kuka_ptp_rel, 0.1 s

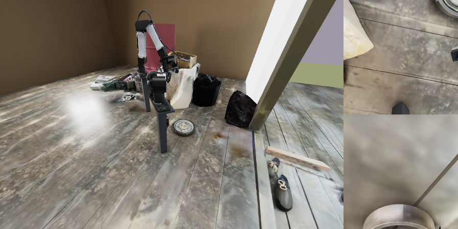R joints 70 190 83 15 1 -5, 84 -64 18, -1 -2 -100, 97 -26 0, 55. L joints -34 96 35 -17 1 1, 221 159 399, 17 -12 -98, -58 -81 0, 40. Camera -146 -899 789, 29 76 -58, 94 -35 0

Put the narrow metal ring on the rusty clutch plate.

R: PTP_REL {A1 -0.86, A2 -3.20, A3 -3.68, A4 0.37, A5 -0.13, A6 0.60}
R: GRIP(14.5)
L: GRIP(40.5)
